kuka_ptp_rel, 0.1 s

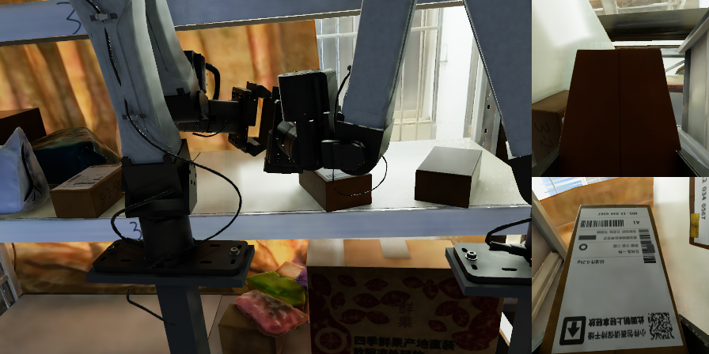R joints 72 111 32 76 51 105, 249 108 138, 94 35 -4, -11 17 -98, 92. L joints 6 78 17 36 61 -66, 289 113 139, 53 -82 -21, 9 -18 98, 78. Camera -416 8 296, 92 18 -35, 17 -98 -8

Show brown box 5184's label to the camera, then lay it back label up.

R: PTP_REL {A1 0.00, A2 -0.09, A3 -0.11, A4 0.02, A5 -0.03, A6 0.01}
L: GRIP(73.7)
